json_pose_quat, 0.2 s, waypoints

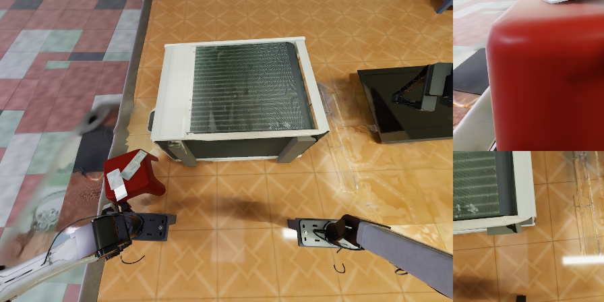R 271 -357 636, 45 0 -90, -3 -100 -1, 92. L 75 518 136, 87 46 -19, 44 -89 -12, 32. Camera 62 9 890, 34 3 -94, 3 -100 -2
{"right": {"position": [0.271, -0.357, 0.636], "rotation": [0.003, -0.973, 0.014, -0.229], "gripper": 0.092}, "left": {"position": [0.075, 0.518, 0.136], "rotation": [0.190, -0.759, -0.139, -0.607], "gripper": 0.032}}

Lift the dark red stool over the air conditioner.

{"left": {"position": [0.077, 0.518, 0.158], "rotation": [0.183, -0.728, -0.153, -0.643], "gripper": 0.000}}
